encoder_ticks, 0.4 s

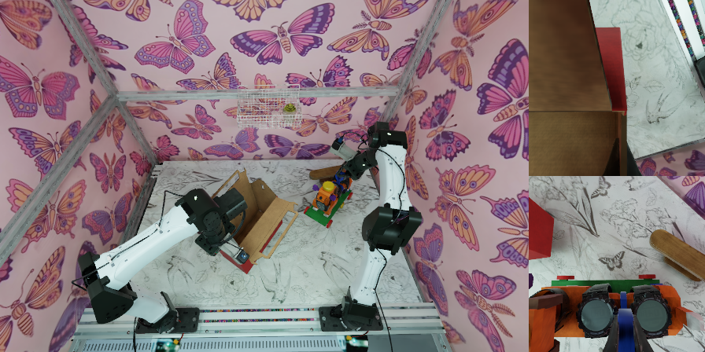R joints -12 119 132 -90 -28 -57, 431 -308 259, 28 42 -86, 76 -65 -7, 12. L joints -50 87 90 -91 -5 77, 178 117 229, 9 2 -100, -80 60 -6, 3. Camera -107 -27 906, 63 0 -77, -1 -100 -1
1911,3399,3554,1019,1726,1402,12,1476,3038,3073,1013,1990,2928,3

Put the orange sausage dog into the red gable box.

1912,3378,3569,1027,1667,1396,0,1317,3056,3036,1023,1895,2764,0
